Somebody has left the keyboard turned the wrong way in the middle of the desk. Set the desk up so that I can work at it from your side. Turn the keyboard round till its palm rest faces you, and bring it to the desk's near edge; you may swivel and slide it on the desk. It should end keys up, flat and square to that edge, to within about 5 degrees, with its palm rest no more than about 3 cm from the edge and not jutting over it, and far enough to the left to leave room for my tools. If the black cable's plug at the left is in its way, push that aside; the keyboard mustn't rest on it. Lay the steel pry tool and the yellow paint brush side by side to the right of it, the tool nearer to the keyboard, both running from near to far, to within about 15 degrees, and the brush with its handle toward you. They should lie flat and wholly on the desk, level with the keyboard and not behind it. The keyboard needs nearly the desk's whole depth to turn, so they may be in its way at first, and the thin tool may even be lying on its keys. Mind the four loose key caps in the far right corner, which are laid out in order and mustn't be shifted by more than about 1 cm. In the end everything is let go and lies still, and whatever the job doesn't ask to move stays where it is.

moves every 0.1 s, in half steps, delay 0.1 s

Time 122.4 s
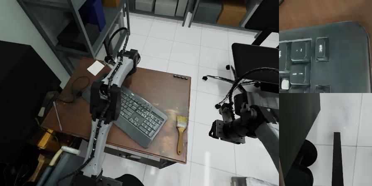C560 R584654288494600506597507478049 L461670367434574513556537574093

R524462486510494501500 L500506498
R521462488510494501500 L500506498
R521462488512494501500 L500508496
R521460490512494499500 L500508496
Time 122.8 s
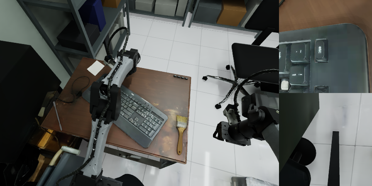C560 R588653286492600506597509479049 L461669367434574514556536575093

R519460492512496499500 L500508496
R513462493512496499500 L500508496
R508464497510496499500 L500508496
R506464499510496499500 L500508496
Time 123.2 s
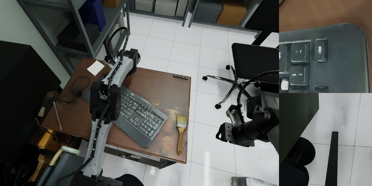C560 R589653285492599506598509480049 L461669367434574514556536575093

R506464499510498497500 L500508496
R506464499510498497500 L500506496
R506464499512498497500 L500506498
R506466501510500499500 L500506498
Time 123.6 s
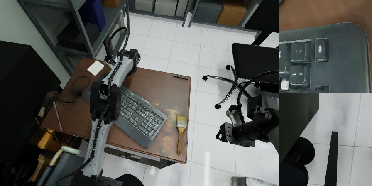C560 R589652285492599507598509481049 L461669367434574513556537574093

R504476502508500499500 L500506498
R502490502 L500504498
L500504498
L500504498
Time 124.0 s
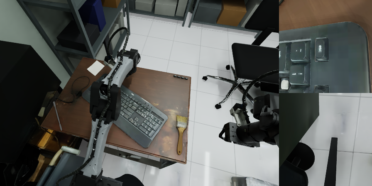C560 R590648285493599511598509482049 L461670367434574513556537574093

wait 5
L496504498
L495506493
L493502491
L492490497506500497500
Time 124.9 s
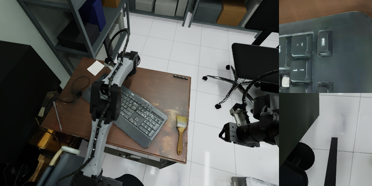C560 R590648285493599511598509482049 L461672365433574511555539573093

L489488493500500498500
L487484489496500500500
L478484482490498503500
L471482471485498504500
